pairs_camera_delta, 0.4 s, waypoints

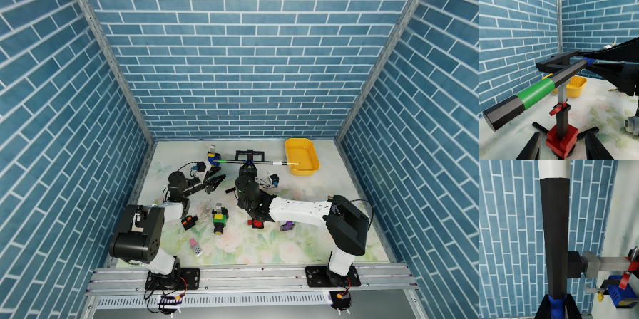R 40 16 794, 10 -73 68, 5 68 73, 14. L -79 56 822, 86 -40 31, 51 67 -54, 42. Camera 877, 1 -64 -77

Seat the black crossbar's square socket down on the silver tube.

R: position x=+0 y=-15 z=-18 rotation rx=+1.9 ry=-2.3 rz=+1.5 grip=-14 | L: position x=+0 y=+0 z=+0 rotation rx=+0.1 ry=-0.1 rz=+0.0 grip=+1
